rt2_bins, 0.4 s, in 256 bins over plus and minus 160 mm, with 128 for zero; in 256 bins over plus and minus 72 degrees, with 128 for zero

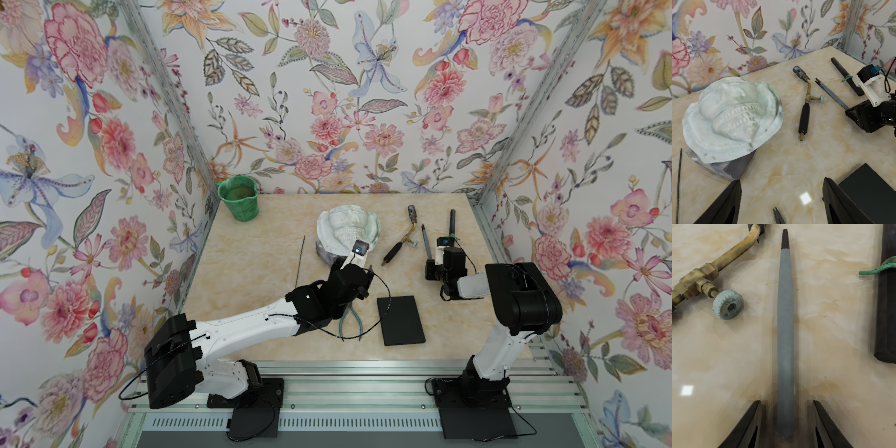R 411 -293 15, 75 1 -66, -1 -100 -2, 35. L 269 -2 243, 82 -39 -41, -45 -89 -6, 54. Camera -133 61 901, 64 0 -77, 0 -100 0

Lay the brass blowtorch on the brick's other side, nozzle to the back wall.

0 179 146 172 148 149 111 157 128 128 128 128 128 128 103
